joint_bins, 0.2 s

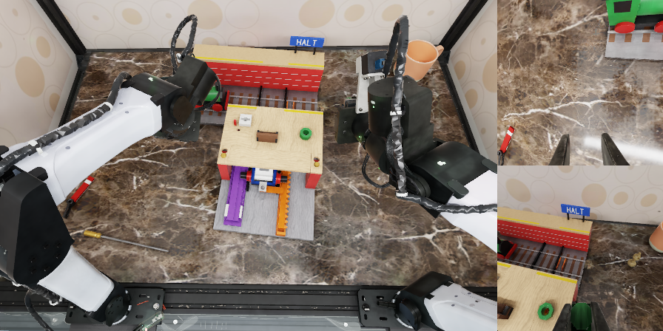R joints 31 68 52 -15 21 11, 350 -173 238, 86 10 -51, 12 -99 1, 18. L joints -28 102 79 -53 -28 -22, 372 199 126, 40 32 -86, 3 -94 -34, 28. Camera -3 5 702, 43 3 -90, 1 -100 -3

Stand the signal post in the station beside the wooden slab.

145 143 142 128 142 137 0 142 127 128 120 131 137 78
